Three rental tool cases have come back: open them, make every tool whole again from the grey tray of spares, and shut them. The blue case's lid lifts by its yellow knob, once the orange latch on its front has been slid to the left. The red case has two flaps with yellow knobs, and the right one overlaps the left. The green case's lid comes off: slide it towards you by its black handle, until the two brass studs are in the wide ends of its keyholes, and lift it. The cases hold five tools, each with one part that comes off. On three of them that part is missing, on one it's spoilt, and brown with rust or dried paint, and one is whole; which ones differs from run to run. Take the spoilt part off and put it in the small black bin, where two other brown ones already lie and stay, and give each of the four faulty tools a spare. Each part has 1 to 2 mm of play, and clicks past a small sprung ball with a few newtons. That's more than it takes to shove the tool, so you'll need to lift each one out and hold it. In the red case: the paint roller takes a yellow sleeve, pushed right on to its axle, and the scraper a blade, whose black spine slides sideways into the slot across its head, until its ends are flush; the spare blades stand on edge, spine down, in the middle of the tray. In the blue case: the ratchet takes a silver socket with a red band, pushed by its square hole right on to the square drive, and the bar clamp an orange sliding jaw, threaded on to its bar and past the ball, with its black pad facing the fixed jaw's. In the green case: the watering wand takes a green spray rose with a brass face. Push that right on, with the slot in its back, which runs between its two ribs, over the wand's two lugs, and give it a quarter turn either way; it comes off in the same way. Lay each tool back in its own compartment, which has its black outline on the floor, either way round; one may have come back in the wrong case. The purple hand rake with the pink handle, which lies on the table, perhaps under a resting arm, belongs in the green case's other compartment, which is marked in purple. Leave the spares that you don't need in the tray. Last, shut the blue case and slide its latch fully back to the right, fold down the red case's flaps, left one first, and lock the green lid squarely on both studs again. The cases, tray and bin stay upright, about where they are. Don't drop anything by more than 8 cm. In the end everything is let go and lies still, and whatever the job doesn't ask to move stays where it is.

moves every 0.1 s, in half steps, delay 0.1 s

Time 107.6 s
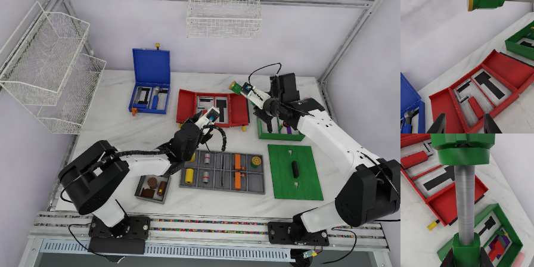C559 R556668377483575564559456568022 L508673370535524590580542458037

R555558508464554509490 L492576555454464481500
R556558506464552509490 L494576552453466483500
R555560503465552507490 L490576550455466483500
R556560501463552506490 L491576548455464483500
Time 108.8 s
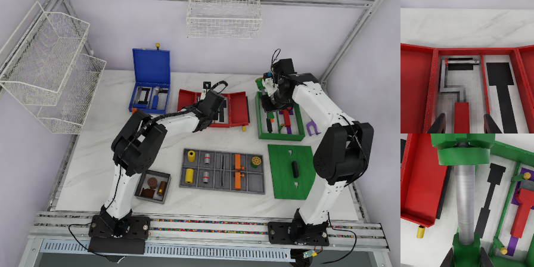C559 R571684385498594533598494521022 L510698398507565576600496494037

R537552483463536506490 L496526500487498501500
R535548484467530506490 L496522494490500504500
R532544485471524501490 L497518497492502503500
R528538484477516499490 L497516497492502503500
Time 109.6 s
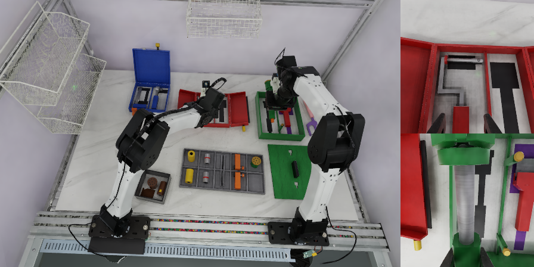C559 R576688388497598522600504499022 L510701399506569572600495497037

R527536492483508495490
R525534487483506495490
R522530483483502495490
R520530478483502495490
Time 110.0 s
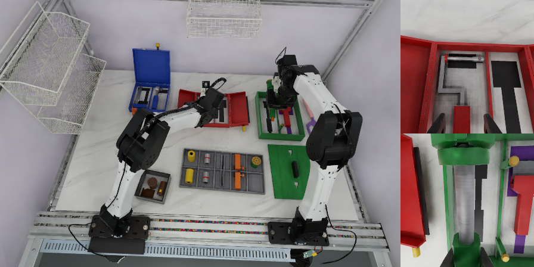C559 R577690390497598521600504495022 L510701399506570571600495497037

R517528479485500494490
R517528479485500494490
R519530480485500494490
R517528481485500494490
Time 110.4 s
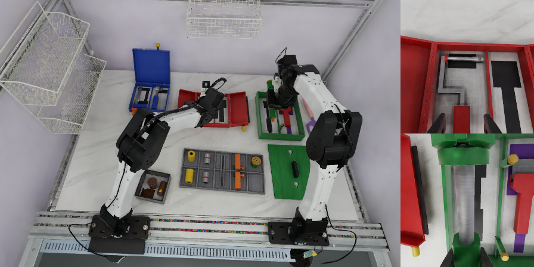C559 R578690390497598520600504495022 L510701399506570571600496496037

R514520486489500495490
R508508490495498496490
R505498498
R504494502
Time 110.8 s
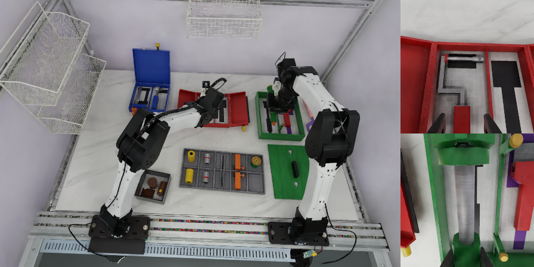C559 R579694387498599513600503494022 L510701399506570571600496496037

R502494501
R499494502
R499494502
R499494502
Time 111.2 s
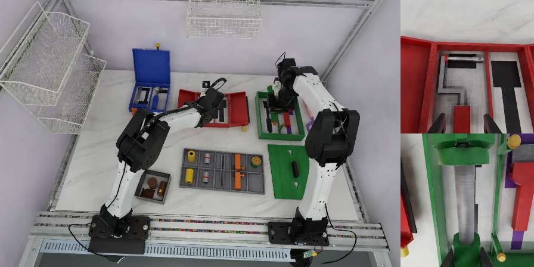C559 R580694387499599513600502495022 L510701399506570571600496496037

R499494502
R499494502
R497494501
R499494502
R500510500497500501490 L499520502498500504500
R500528500494500500490 L497540503495500507500
R498546499489500500490 L497552503492500508500
R498562499485500500490 L497558503492498508500
R499572497483500499490 L498546504493498506500
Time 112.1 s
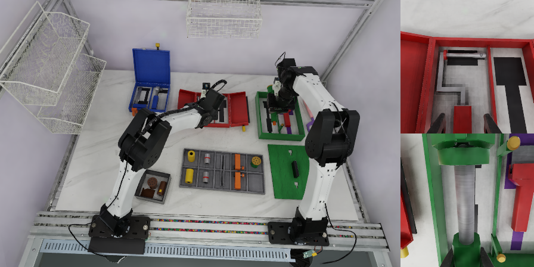C559 R580694388499599513600502495022 L510705399504572570600498496037

R499572497483500499490 L500528506
R500558500487500499490 L501514507
R499548502489500500490 L503508508
R499544502489500500490 L502510510
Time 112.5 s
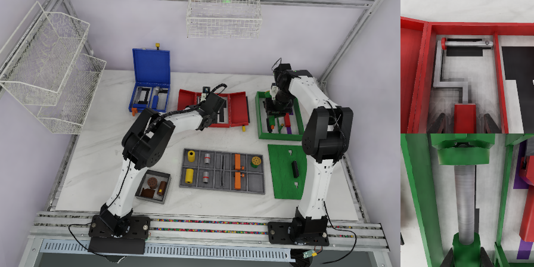C559 R580702387499600507600501495022 L509710398503573568600500496037

R499544502489500500490 L501512507499498502500
R499542502489500500490 L501512507
R500540500489500500490 L501508507
R500536500491500501490 L501506507
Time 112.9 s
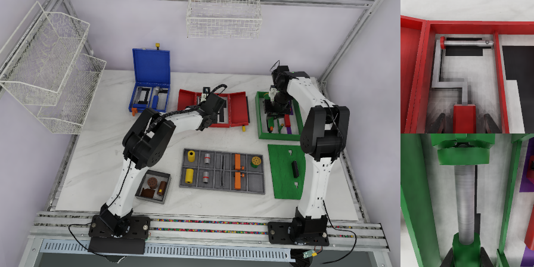C559 R580705387500600505600501495022 L509711398503573568600500496037

R499532497491500501490 L501504507
R499526497494500500490 L500506506
R498524499494500500490 L498506504499498502464
R499526497494500500490 L496508500499498502464
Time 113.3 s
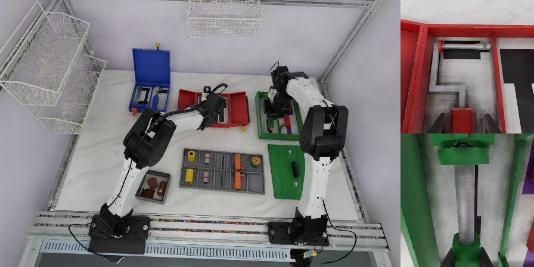C559 R580706388500600504600501495022 L510711399503573568600499496037

R499526497494500500490 L496504500499500502480
R499522497494500500490 L496504498499500502480
R501514498 L496504498499500502480
R500504500497500501514 L496504498
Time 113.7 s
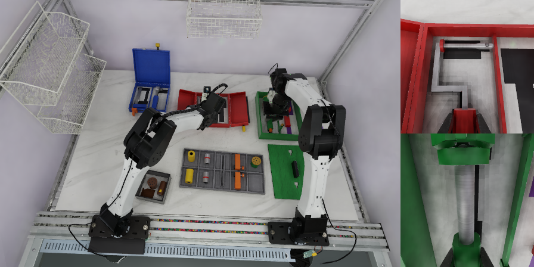C559 R580709387500600502600500495022 L510711399503573568600500496021

R500496500500500500513 L496504498
R499498497500500500512 L496504498
R499502491 L496504498
R501504492 L496504498
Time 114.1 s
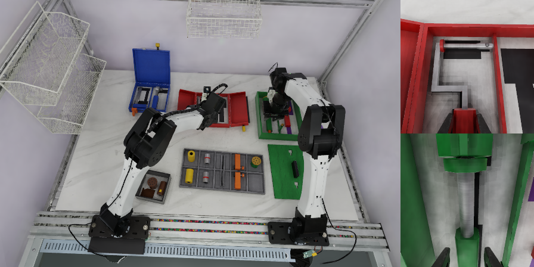C559 R580709388500600503600500495033 L510711399503573568600500496021

R501504492 L496504498
R499504491 L496504498
R499502491 L498504499
R500500494 L498504499
L498504499
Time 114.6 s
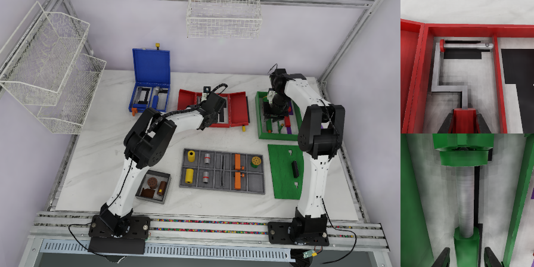C559 R580710387500600502600500495033 L510711400503573568600500496021

R500496500 L498504499
R500496500 L498504499
R500496500 L498504499
R500496500 L498504499
R500496500 L498504499
R499496502
R500496500 L498504499
R499494502
R499494502 L498504499
R499474502504500500500
R501452503510500502500
R500414504519502501500
R499384502525500502500
R486396503532504502507
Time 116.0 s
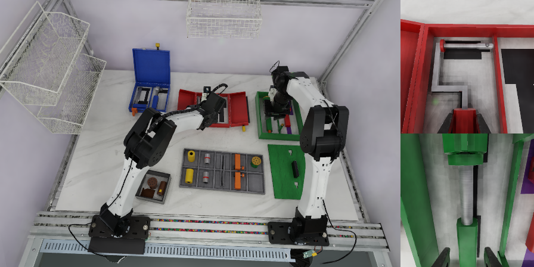C559 R580703388499600507600501495033 L510711400503573568600500496021

R473422502532506502507
R452466486528510501500
R429490483527512503500
R420498478529514503500
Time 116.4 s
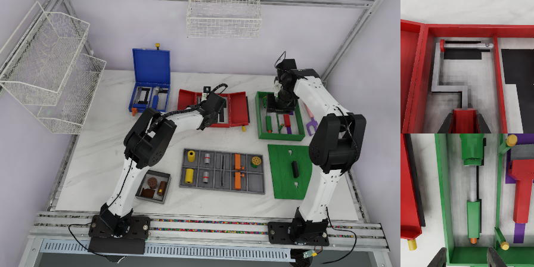C559 R576691384499598520600502493040 L510711400503573568600500496021

R423490481531514504500
R430482482531514504500
R432482482531514504500
R449486492524512504500
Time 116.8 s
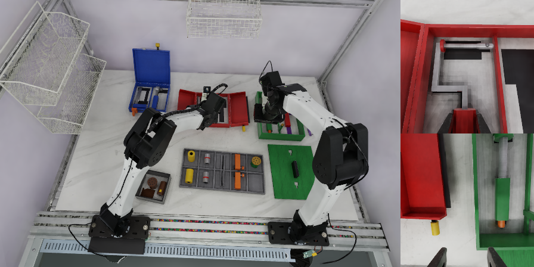C559 R563691375500596528600503491040 L510711400503573568600500496021

R449490487523512503500
R444490483523512503500
R435492469525512502500
R445488481523510503500
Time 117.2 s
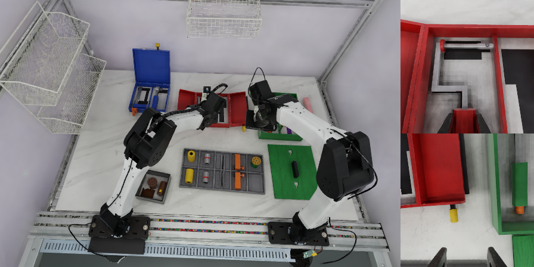C559 R554691368500594535599504489040 L510711400503573568600500496021

R448488485523512503500
R445490486524514504500
R438494472524512504500
R448492479520510504500
